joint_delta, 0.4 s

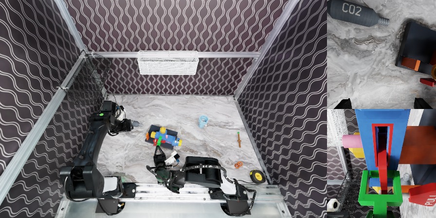R joints 82 127 49 73 73 95, 213 85 106, 98 18 -1, -2 1 -100, 12. L joints 3 78 69 -61 16 -4, 299 271 188, 35 -24 -91, 1 -97 26, 65. Camera -104 45 890, 62 1 -79, 1 -100 0

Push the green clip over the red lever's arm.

R479507492521475494488 L500500500500500500501
